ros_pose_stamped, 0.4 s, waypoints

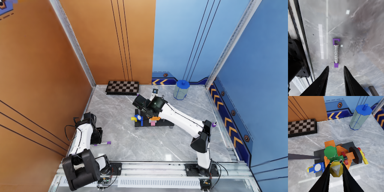R 320 -2 252, 68 -16 -71, -22 -97 1, 27. L 159 365 76, 1 -1 -100, 99 10 1, 36. Camera -131 52 897, 64 1 -77, 1 -100 -1
right_pose: {position: {x: 0.3200, y: -0.0021, z: 0.2518}, orientation: {x: 0.920, y: -0.102, z: 0.375, w: 0.047}}
right_gripper: {position: 0.0272}
left_pose: {position: {x: 0.1595, y: 0.3649, z: 0.0760}, orientation: {x: 0.669, y: 0.743, z: -0.001, w: 0.010}}
left_gripper: {position: 0.0358}

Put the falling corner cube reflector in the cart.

right_pose: {position: {x: 0.3201, y: -0.0010, z: 0.2503}, orientation: {x: 0.920, y: -0.104, z: 0.376, w: 0.042}}
right_gripper: {position: 0.0000}
left_pose: {position: {x: 0.1592, y: 0.3647, z: 0.0758}, orientation: {x: 0.669, y: 0.743, z: -0.001, w: 0.010}}
left_gripper: {position: 0.0360}
